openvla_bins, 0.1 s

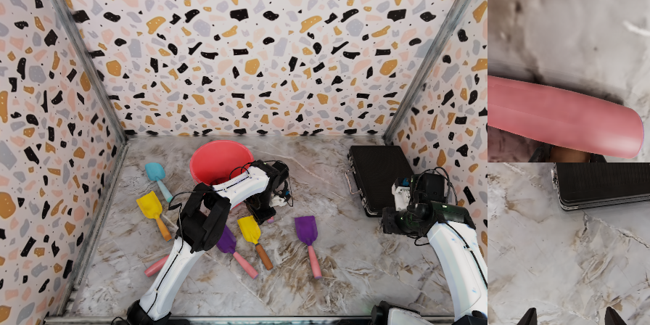R 427 174 790, 11 28 95, 99 6 -13, 49. L 50 195 969, -5 67 74, 47 67 -58, 28. Camera 876, 0 -65 -76

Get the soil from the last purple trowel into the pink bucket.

128 128 128 128 128 128 137 128 128 128 128 128 128 56
